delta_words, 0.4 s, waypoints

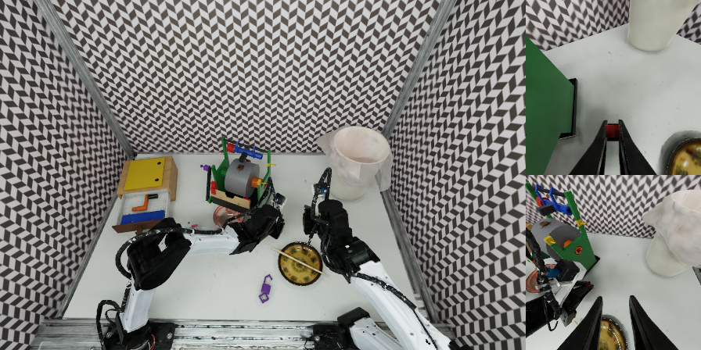R 145 675 419, -14 50 86, 99 -1 16, 35. L 47 816 472, 46 56 69, 82 3 -57, 15. Camera 887, -1 78 63, 100 1 0

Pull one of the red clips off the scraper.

R right 0 tipaway 0 open 1 L right 30 down 8 away 4 tipaway 2 cw 3 tipright 3 close 15
